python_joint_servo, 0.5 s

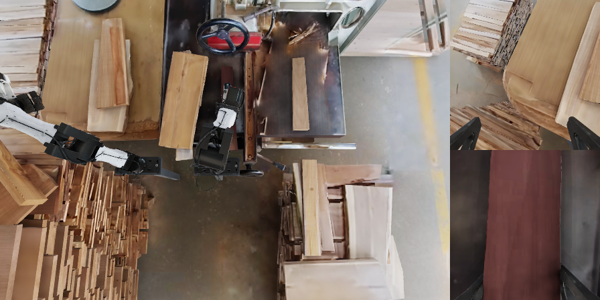R joints -15 82 31 -15 -7 -17, 278 -229 15, 41 3 -91, 6 -100 -1, 68. L joints 67 93 95 -61 18 41, 202 526 260, 47 34 -82, 39 -91 -15, 95. Camera -112 -217 1087, 17 0 -98, 1 -100 0
right.servo_j([-0.259, 1.440, 0.543, -0.265, -0.129, -0.289])
right.gripper.move(0.068)
left.servo_j([1.169, 1.621, 1.655, -1.063, 0.309, 0.724])
left.gripper.move(0.095)

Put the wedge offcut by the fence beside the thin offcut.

right.servo_j([-0.250, 1.306, 0.685, -0.543, -0.124, -0.280])
right.gripper.move(0.028)
